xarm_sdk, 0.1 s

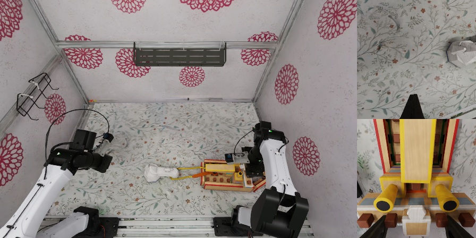R 206 -356 144, 3 3 -100, 100 -6 3, 77. L 222 248 176, 40 -16 -90, -38 -92 0, 0. Camera -130 -65 890, 63 1 -77, 0 -100 -1
right.set_servo_cartesian([205.5, -356.0, 144.4, 178.2, -1.9, 86.4])
right.set_gripper_position(714)
left.set_servo_cartesian([221.5, 248.4, 175.7, -179.8, -25.8, -22.5])
left.set_gripper_position(0)

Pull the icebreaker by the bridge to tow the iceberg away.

right.set_servo_cartesian([192.8, -367.5, 147.3, 179.6, 0.7, 87.0])
right.set_gripper_position(335)
left.set_servo_cartesian([221.8, 248.3, 175.8, -179.8, -25.8, -22.5])
